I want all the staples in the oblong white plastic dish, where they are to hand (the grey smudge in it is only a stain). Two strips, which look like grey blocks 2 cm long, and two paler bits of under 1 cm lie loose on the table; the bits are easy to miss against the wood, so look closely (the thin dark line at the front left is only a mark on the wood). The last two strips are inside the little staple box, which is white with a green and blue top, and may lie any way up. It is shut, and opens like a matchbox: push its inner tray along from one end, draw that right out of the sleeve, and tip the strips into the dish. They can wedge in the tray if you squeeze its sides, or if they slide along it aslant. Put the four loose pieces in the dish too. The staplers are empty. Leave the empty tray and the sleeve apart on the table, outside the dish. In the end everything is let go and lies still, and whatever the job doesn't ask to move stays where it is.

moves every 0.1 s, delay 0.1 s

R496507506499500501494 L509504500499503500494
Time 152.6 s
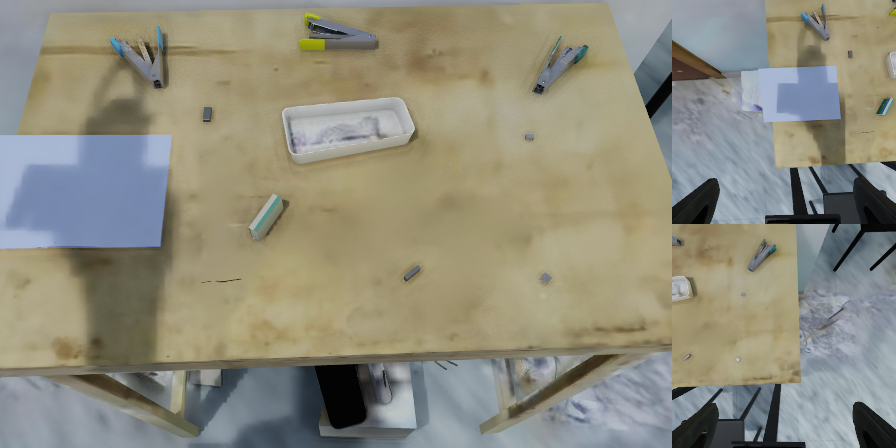C563 R589564306500589546600499501094 L413565305501590544600500497094

R492514512497499502494 L518509500498506500494
R486526523495499503488 L533517501497511499488
R482534532494500503488 L543521501497514499488
R477543542493502504488 L555524501497518499488
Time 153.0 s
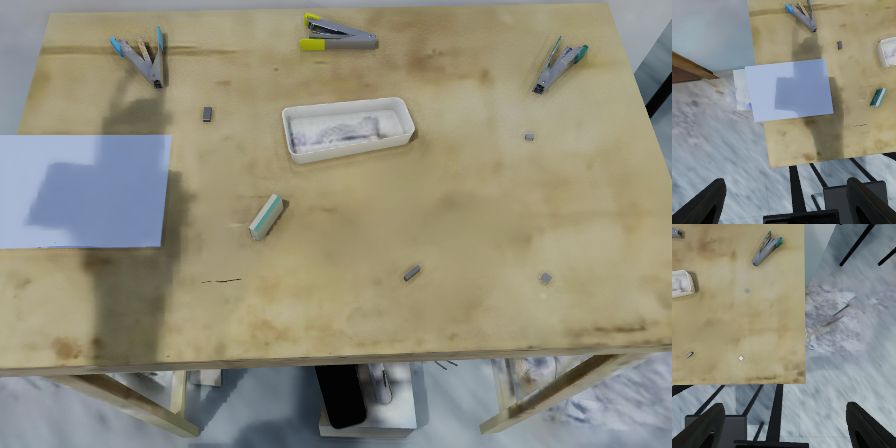C563 R586569308497591542600502504082 L420570306506591540599499488082

R476547548493504503488 L562525501497520500488
R474551554493506503488 L568528502497521500488
R473555557493507502488 L570531504497521501488
R472556557493509501488 L571535506496519502488
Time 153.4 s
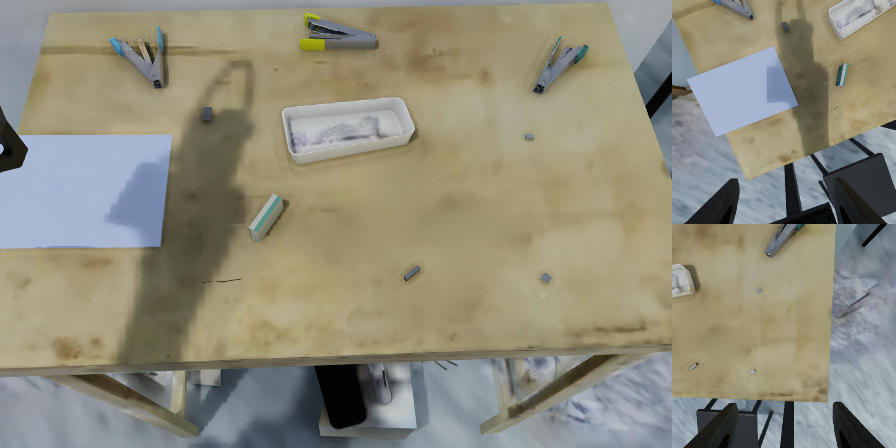C563 R576588324492596528600507503062 L445580305517594530591497459062

R472555558493510500488 L572538507495518502488
R473548559495511499488 L572537508496515503488
R474543558496512499488 L573537507496514503488
R478540549496512498488 L573536507497512503488
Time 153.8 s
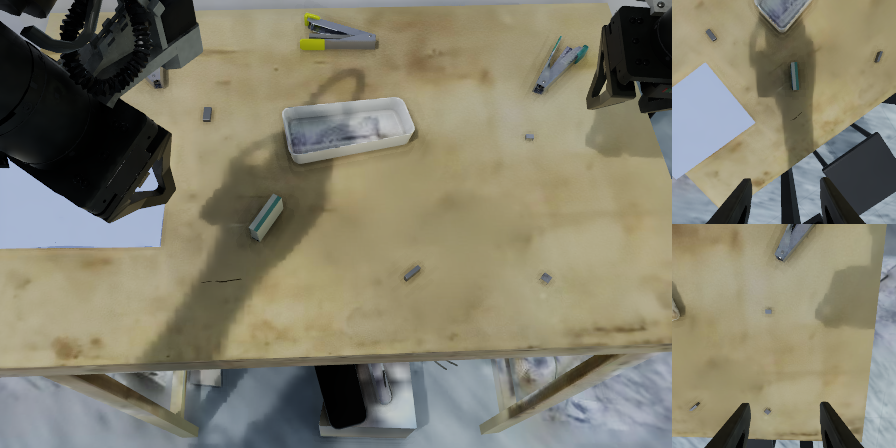C563 R567606338493598518600507497046 L467591305519596520581496441046

R481539542495511497488 L574533508498511503489
R487536528494509497492 L576528511500509502493
R492534517493507497500 L577527510500507502500
R498528504492505497500 L574528509500506503500
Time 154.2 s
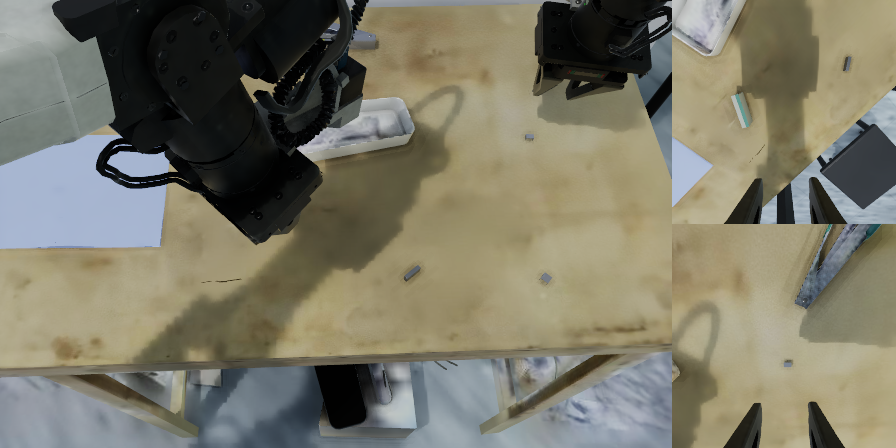C563 R560620352495599514599506489033 L491605306517598511570496429033

R502523499493504496500 L570529506499505504500
R503514495494503497500 L560528505499503505500
R502508494495502497500 L551527502498502506500
R502504495496501497500 L533528498496500508500
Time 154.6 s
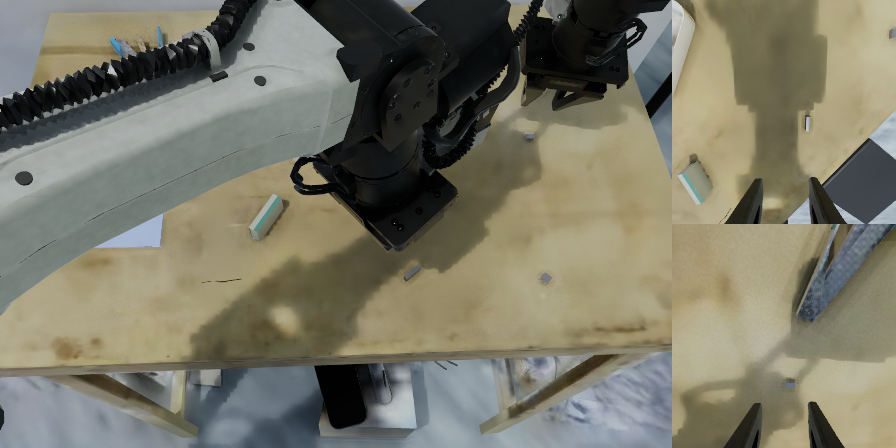C563 R559626354496599510599505486032 L516615309517598510564497423032

R502504495496501497500 L518530495495499510500
R502505494496501497500 L500529492494499511500
R502505494496501497500 L492525491494499511500
R502505493496501498500 L489516491495499509500
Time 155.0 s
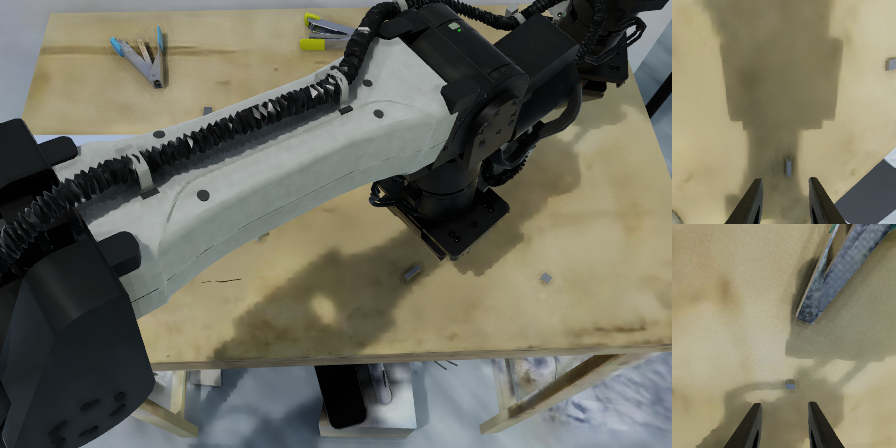C563 R559626354497599511599505485032 L525624310513599508563498423032

R501503494496500498500 L492508493496499506500
R501501496 L493504494497499505500
R501500498 L493503494498499505500
L493503494498499505500
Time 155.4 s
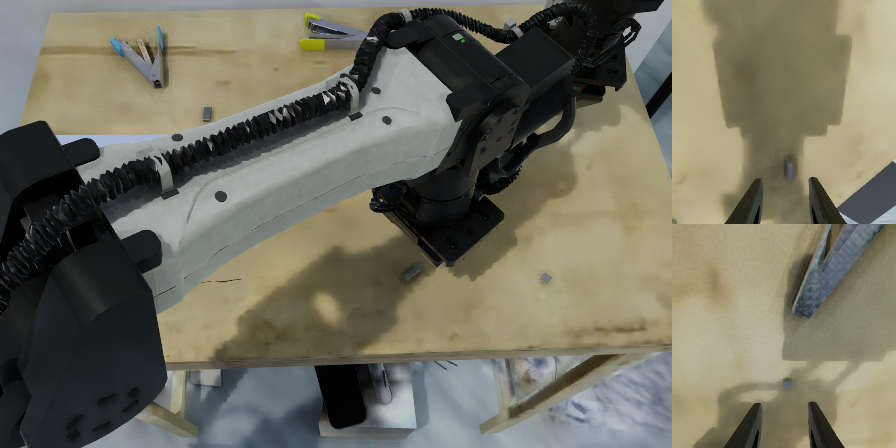C563 R560627353499600507599502485032 L525626309511599506564498423032

L493503494498499505500
L494503494498499504500
L496503495498500503500
L498502496
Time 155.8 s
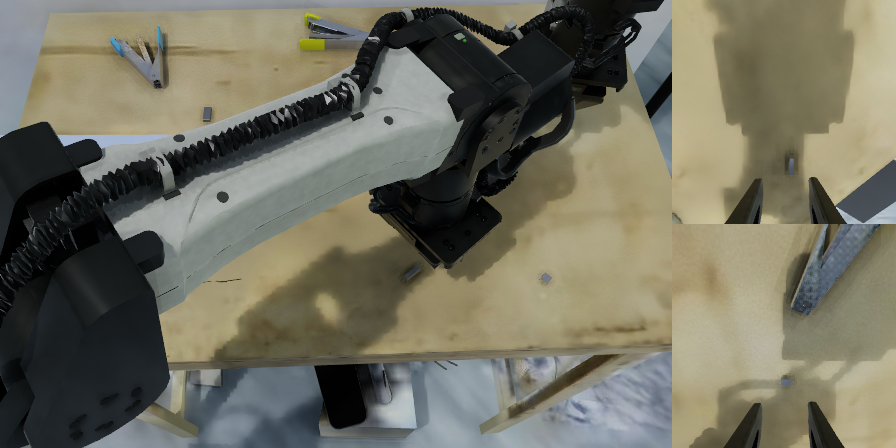C563 R560627352499600506599502485032 L523627308507600505565499424032

L499502498
hold
hold
hold
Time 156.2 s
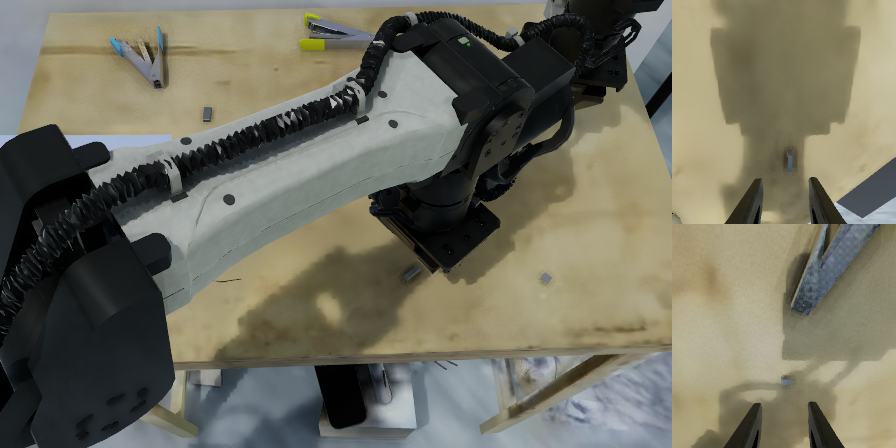C563 R560627352499600506599502485032 L523627307506600504564499423032

L499504499
L499508496499500501500
L497514493498500502500
L497518492498500503500
L496523492498500504500
L498523494498500503500
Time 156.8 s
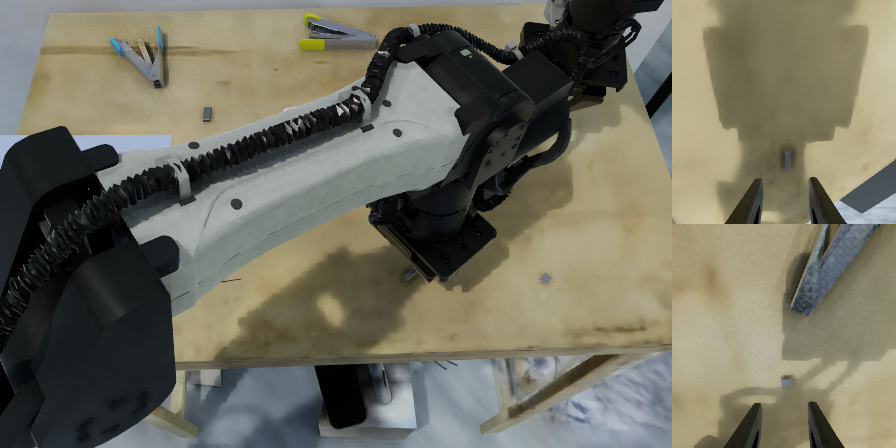C563 R560627352499600506599502485032 L522630305503600502564499423032

L499522497
L499521499499500502500
L500518500
L501516500499500501500
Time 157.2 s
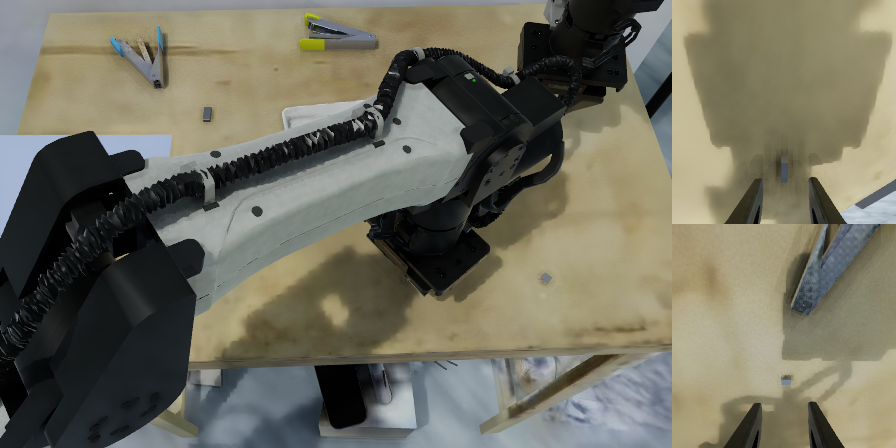C563 R560627352499600506599502485032 L520635304499600499564500423032

L501512500
L501509500
L502506501
L502504501
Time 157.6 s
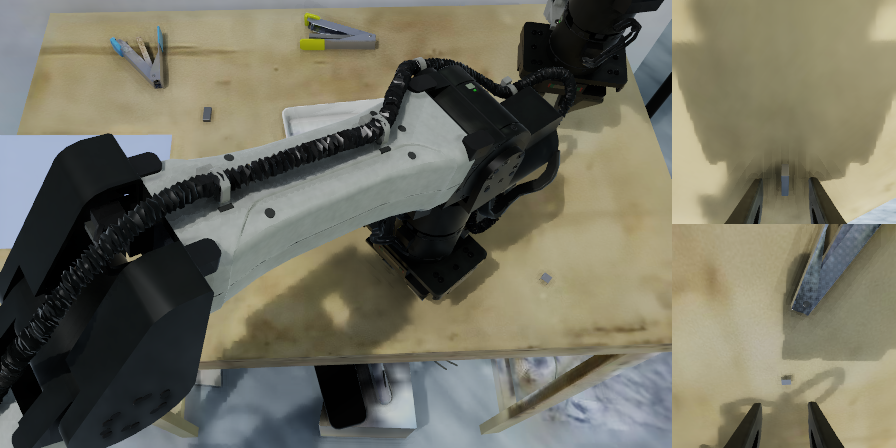C563 R560627352499600507599502485032 L520637303498600499564500423032

L502504501
L502504501
L501504500
L500504500
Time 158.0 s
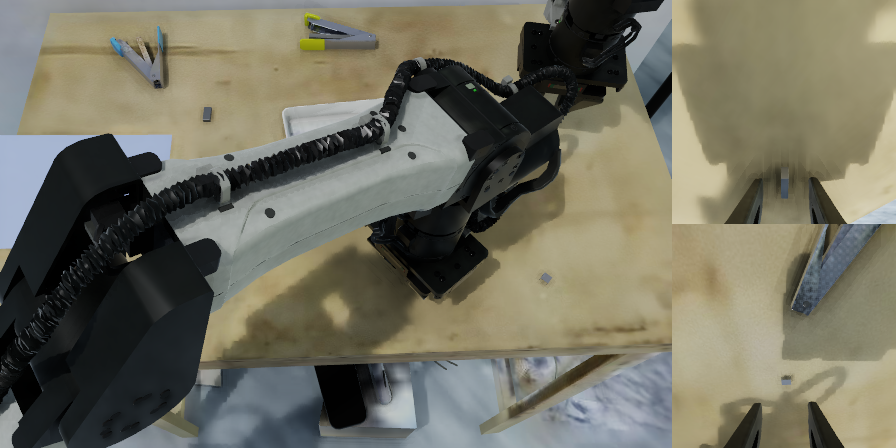C563 R560627352499600506599502485032 L521637304499600499564500423032

L499503499
hold
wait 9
R500504500500498500500 L499501499500500500494
R499509499499496500500 L499500499500500500494
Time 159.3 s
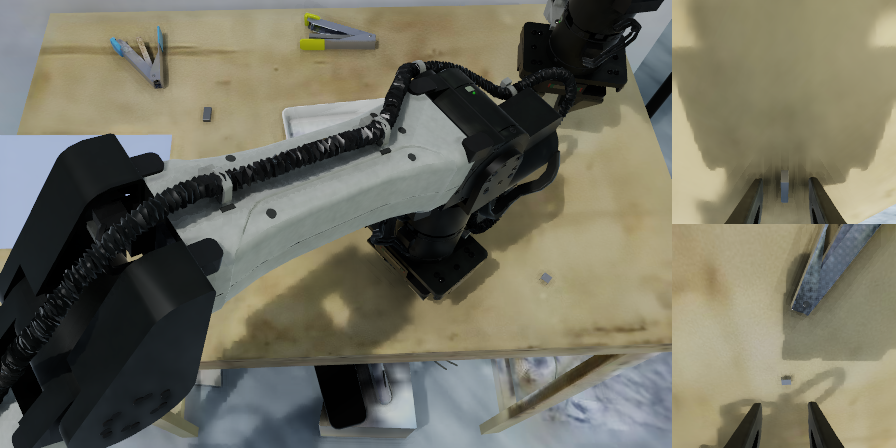C563 R560627352499600506599502485032 L521637304499600499564500423030

R499515497497494499500 L499500499500500500488
R499521496496492499500 L499500500500500500488
R499523495495492499500 L499500499500500501488
R499521495496493499500 L499500499500500501490
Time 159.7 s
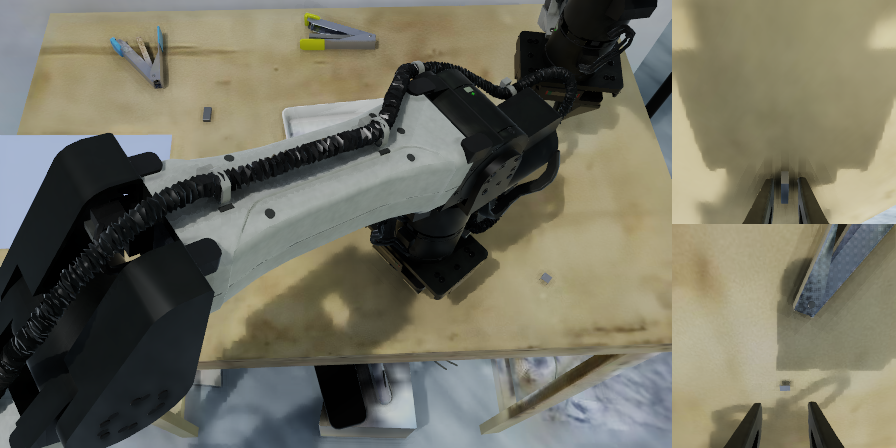C563 R560630352500600503599501489032 L521637304500600500564500423016

R499518496496495500500 L500490500501500499492
R499516496497497500500 L501481500502500497495
R499514496497498500500 L503463503504500493500
R499511497 L505445506507499489500
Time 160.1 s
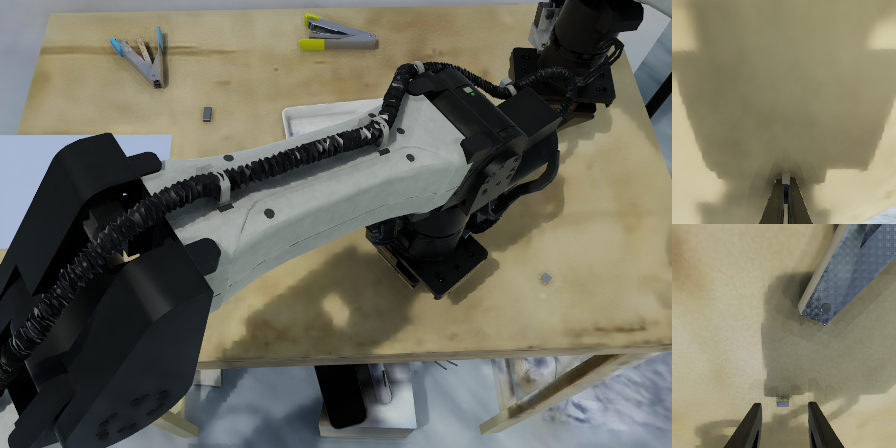C563 R560635351500600499600500492032 L521637304500600500564500423004

R498508497 L497432525511493485500
R498507498 L491422546514488481500
R499506498 L482431567515482481504
R499506497 L473448580514478483500
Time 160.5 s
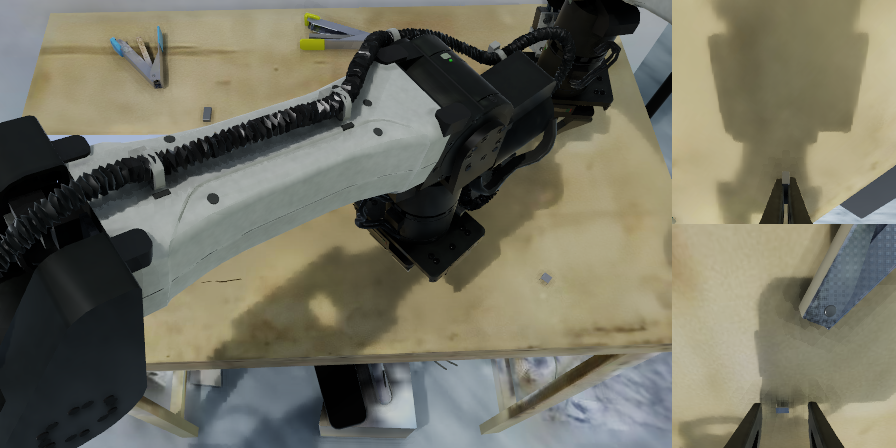C563 R560636351500600499600499492032 L519627309507600506568499427004

R499506497 L472463579513478485500
R499506497 L476465574513480486500
R499505497 L481465572514481486500
R498503498 L483465573515482486500
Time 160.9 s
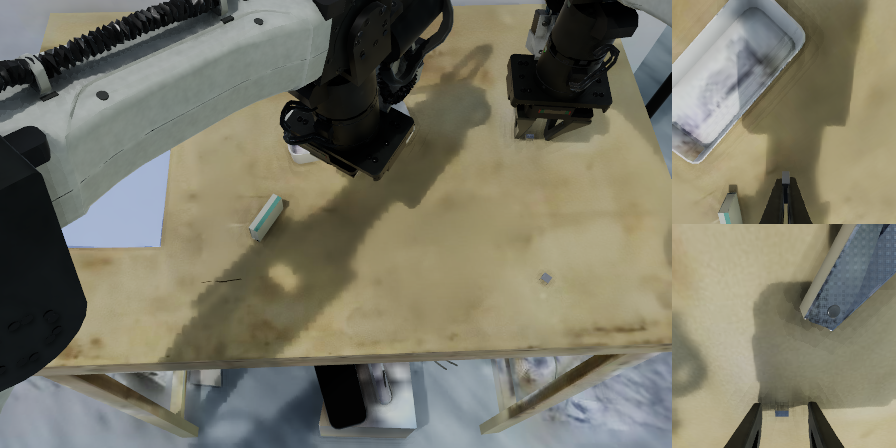C563 R560637350501600498600499493032 L504622334514597517585497448004

R498501499 L483481568512484489500
R498501499 L480499560508485493500
R498501499 L484515540502490497500
R498501499 L491521522499494499500
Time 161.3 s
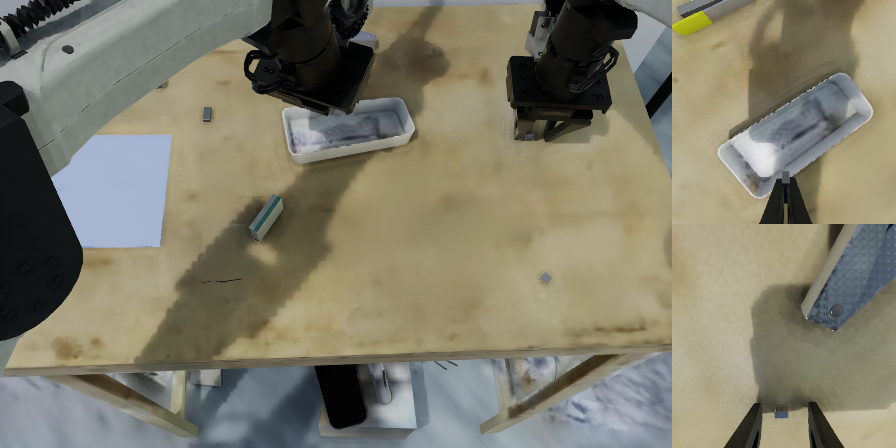C563 R560637350501600498600499493032 L498623349516596525591495460004

R498501499 L499515510499497500500
L504508506500499499500
L504503506501500499500
L504503505501500499500
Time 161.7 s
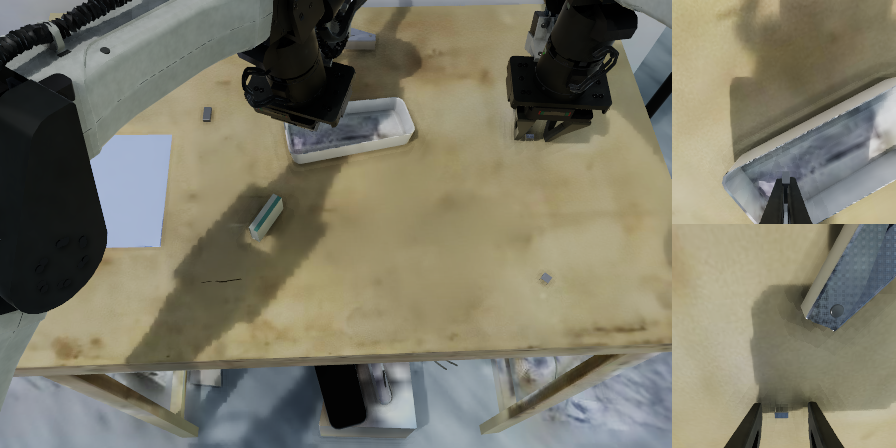C563 R560637350501600498600499493032 L494634350512598519593496464004

L505499506
L505495506
L505492507503500498500
L505490507503500498500
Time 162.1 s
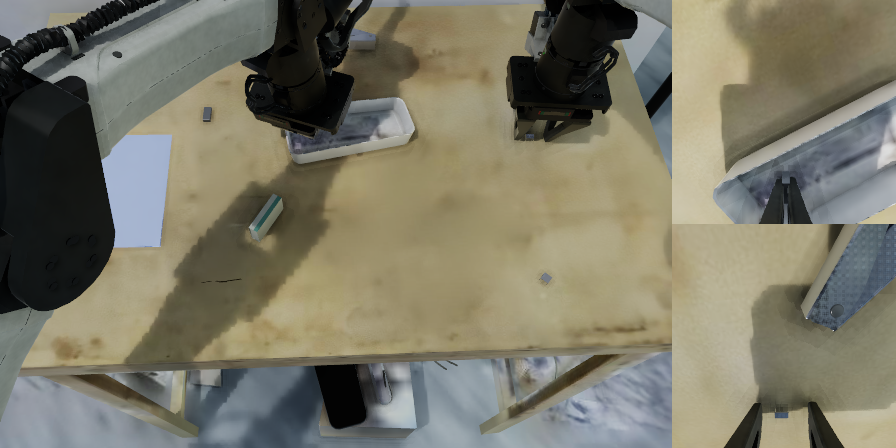C563 R560637350501600498600499493032 L494636350511598517593496464004

L505490507503500498500
L505490507503500498500
L505489507504500498500
L505490506503500498500
L504492504
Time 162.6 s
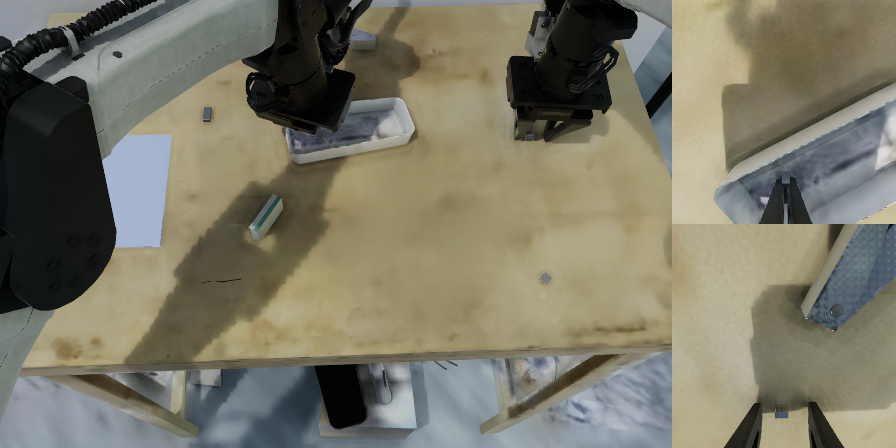C563 R560637350501600498600499493032 L494635351511598518593496464004

L503493504
L501497501
hold
hold
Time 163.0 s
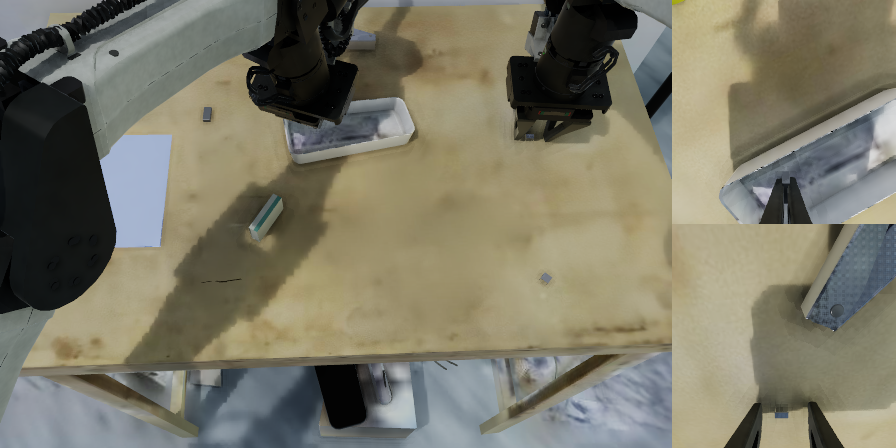C563 R560637350501600498600499493032 L495634352513597521593496464003

hold
R500501499499499500494 L500501499500500500518
R500500499499499500494 L500500499500500500518
R500500499500500500488 L500500499500500500512
R502500499500500500488
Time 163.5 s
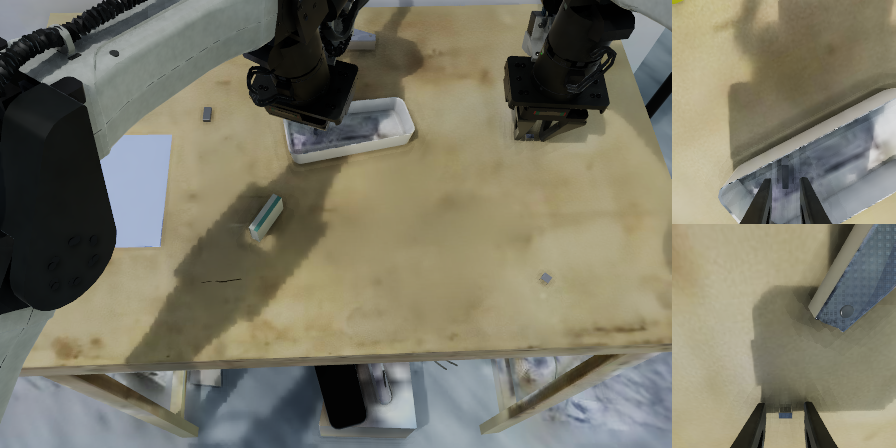C563 R559637350500600499600500494025 L495634352513597521593496464020

R503500499499501499488 L500494500501500499500
R503500499499501499490 L500487500502500498500
R502489501502501500492 L499472502505499497500
R502479502504501500494 L499458504507499495500
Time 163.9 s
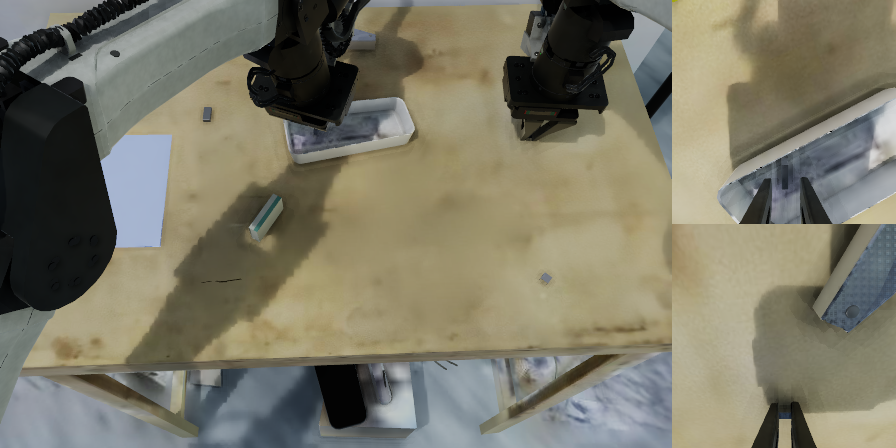C563 R559637350500600499600500494008 L495634352512597520593496464020

R500459505510500501495 L480449511508493495500
R497439509515499502495 L461444517508487496500
R473428515521489503495 L440456520505481498500
R449423522526479504504 L423472522501476500500
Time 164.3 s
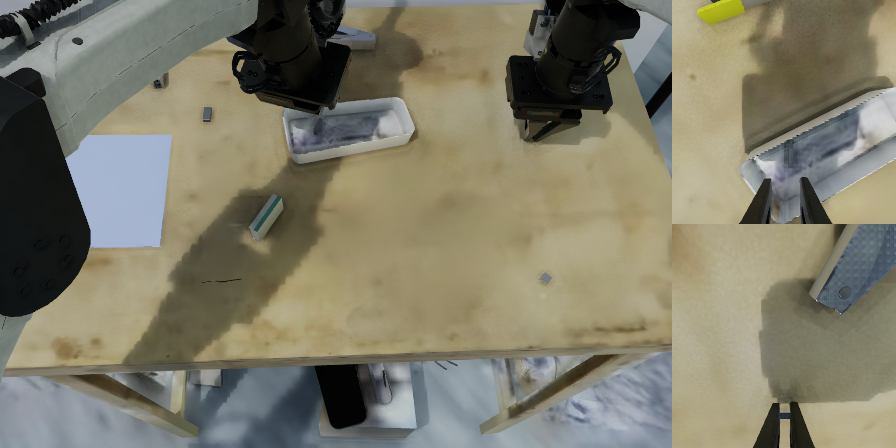C563 R559634349499600501600501495008 L492625354514596525595494469020

R430438522526471503500 L422487517497476502500
R423452523524469503500 L429494511495478504500
R426460525523469503500 L447501503494483504500
R429461528523471504500 L461507499493488504500
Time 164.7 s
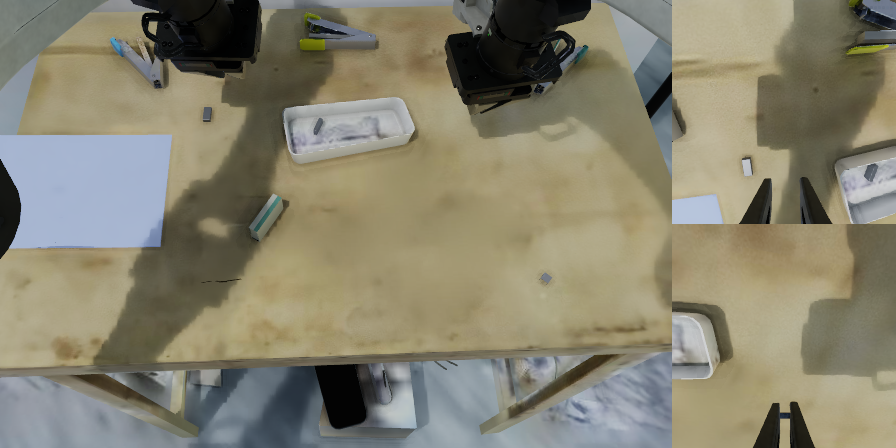C563 R534622351493598517596502529008 L466623362507596526600493496020

R432476527520472503500 L478512497494493504500
R435493523516473501500 L486516496494496504500
R456515513508481499500 L489515496495497504500
R475525507503488498500 L489510496496498504500
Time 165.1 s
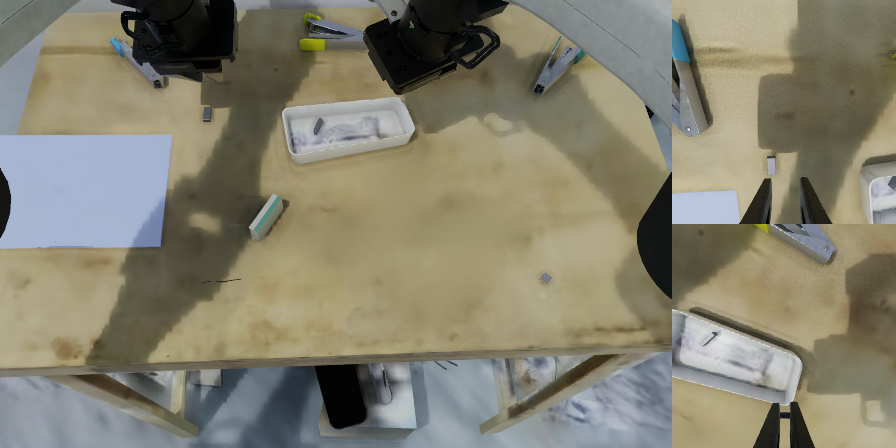C563 R514622354486596525584498554008 L464626362506597523600494500020

R493522506500494498500 L490505497497498504500
R501519508500498498500 L490504497497498503500
R503516507500500499500 L490504497497498503500
R503513507500501499500 L490504497497498503500
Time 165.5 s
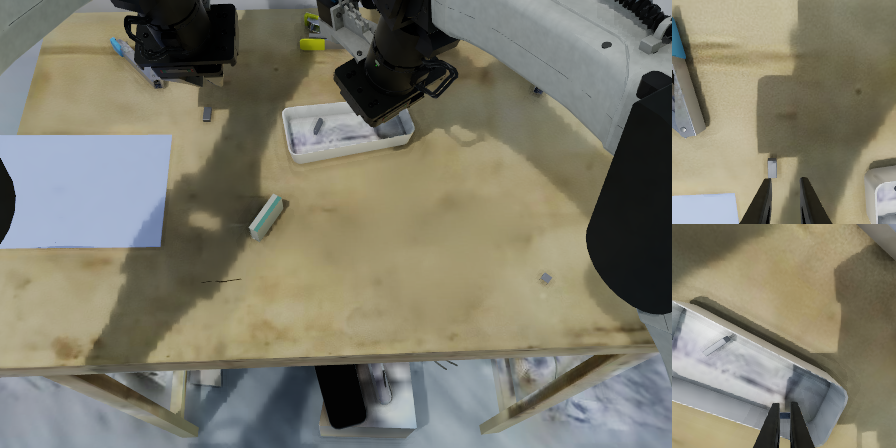C563 R511632352489597519580498560008 L463627361505597522600495501020

R502505508 L493503498498499503500
R501500510 L495501499
R501495511504501501500 L496500500
R501492511504501502500 L498499500
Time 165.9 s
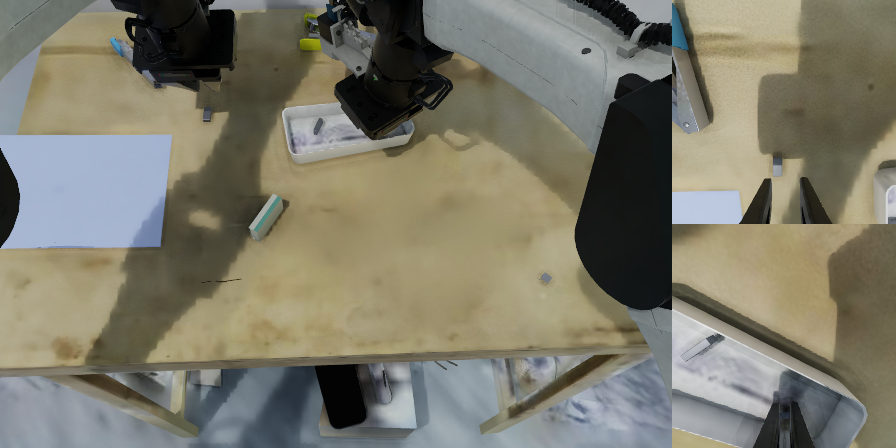C563 R512635351490598517580498560008 L462628361503598520600497501020

R501492511504501502500 L498499500
R501492511504501502500
R501492510504501501500
R501492509503501501500
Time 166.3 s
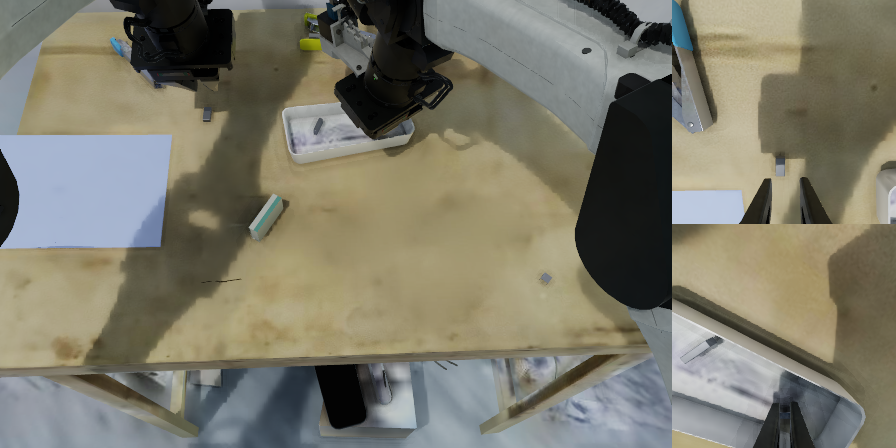C563 R512635352489598518580498560008 L462628361502598520600498502020

R500493507503500501500
R499494506
R499497503
R499497501
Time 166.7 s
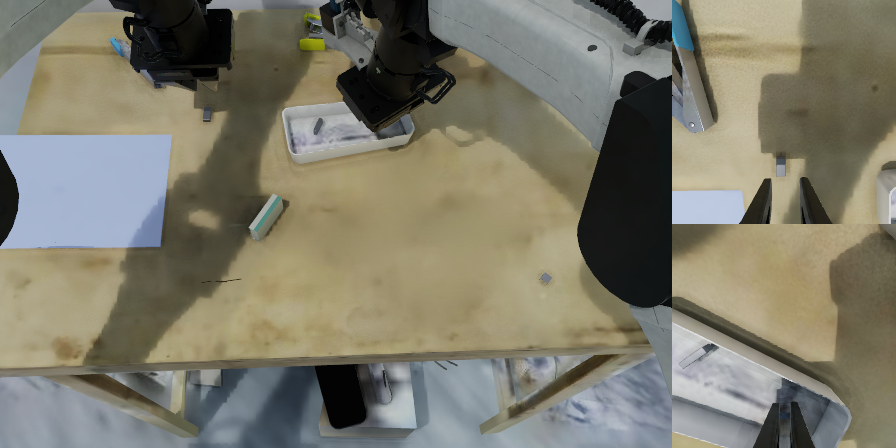C563 R512634354488597520581497559008 L462628361502598520600498502020

R500498501
hold
hold
R500499500500500500514 L500504498499502500512
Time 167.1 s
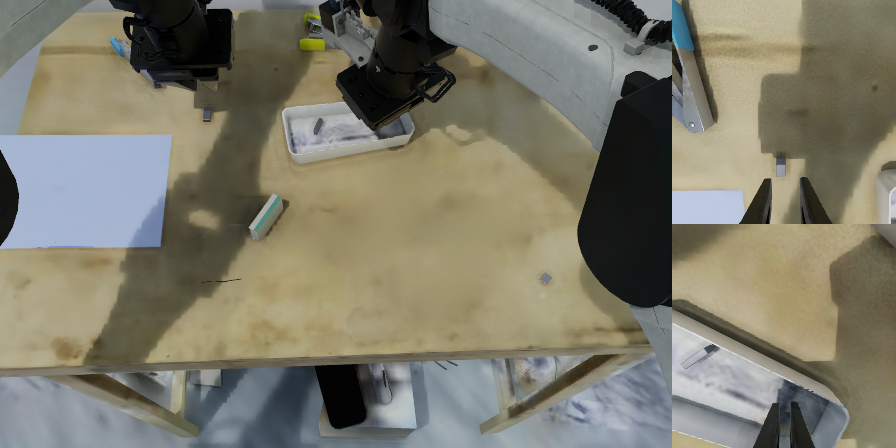C563 R512634354488597520580497559008 L462628361502598520600498502020

R500499500500500500513 L500508496498504501512
R500499500500500500509 L499513494497505501506
L499516492496507501500
R500492500501500500500 L499518493496507501500
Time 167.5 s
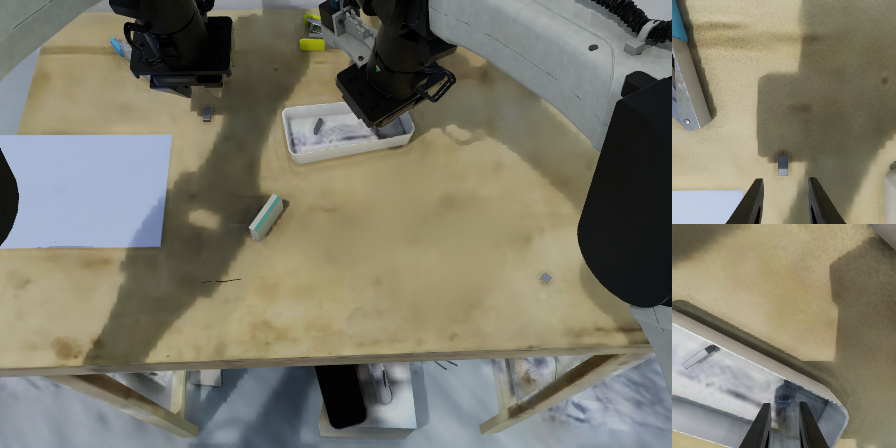C563 R512633354488597520580497559020 L461631358501599517600499499032

R500485501503500501500 L500517496497506500500
R500471501505500503500 L501516499498504500500
R501457501507500504500 L502517500498503500500
R515451485508497503500 L502517501498503499500
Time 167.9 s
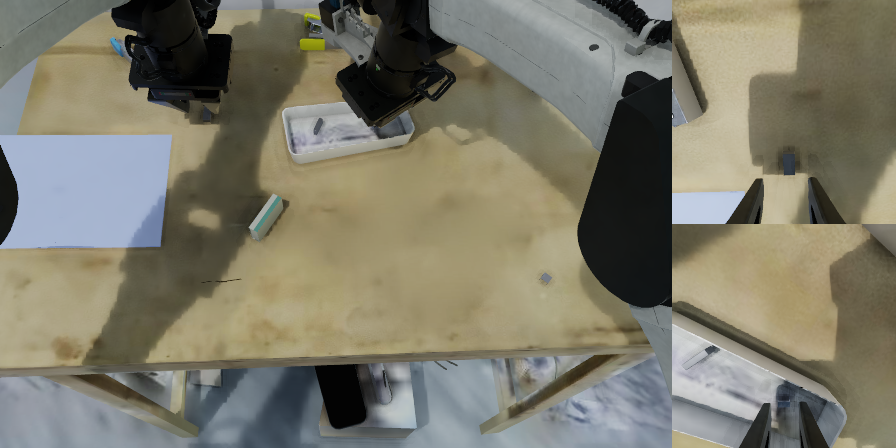C563 R512632354488597522580497559020 L460633357500599514600501496032

R529448469509494502500 L502518501498502499500
R545460453506492499500 L502516501
R550471452506490498500 L502513501
R552485449505489497500 L503511501
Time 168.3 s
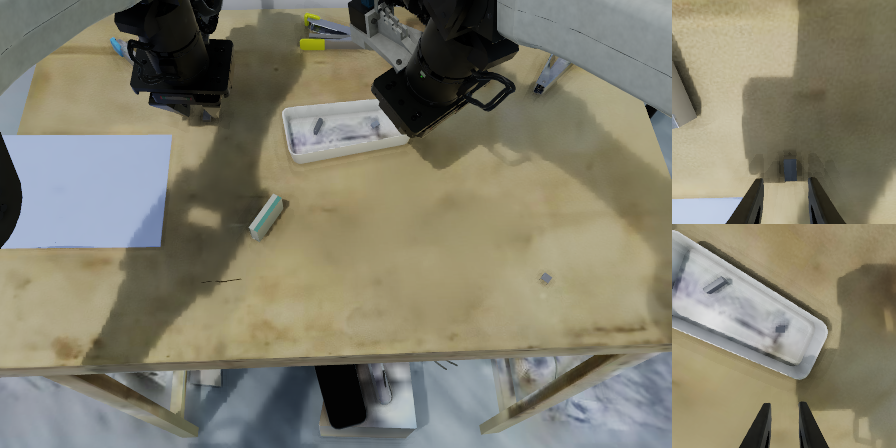C563 R525621340488597523577494564020 L460635356500599513600501496032

R553493446503489496500 L503511502
R551494446503489496500 L503511502
R549492449503490496500 L503510501
R543494454502492496500 L502506500
